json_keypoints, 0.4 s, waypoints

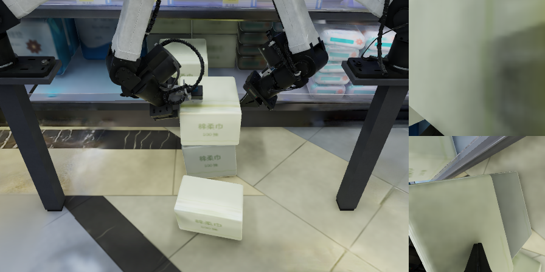R 201 -111 -211, 26 65 -71, -23 -68 -70, 0. L 185 70 -206, 56 -41 -72, -80 -2 -60, 60. Camera -631 9 361, 77 -2 -64, -1 -100 1
{"right": {"points": [169.0, -189.3, -124.9, 203.0, -104.6, -203.5, 198.4, -118.1, -217.5]}, "left": {"points": [117.7, 119.6, -119.5, 152.7, 69.2, -230.1, 216.6, 71.0, -181.7]}}

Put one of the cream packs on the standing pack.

{"right": {"points": [173.2, -171.6, -102.6, 207.0, -84.0, -178.1, 202.6, -97.1, -192.6]}, "left": {"points": [118.9, 98.3, -96.2, 154.0, 44.5, -205.2, 217.4, 47.1, -156.8]}}
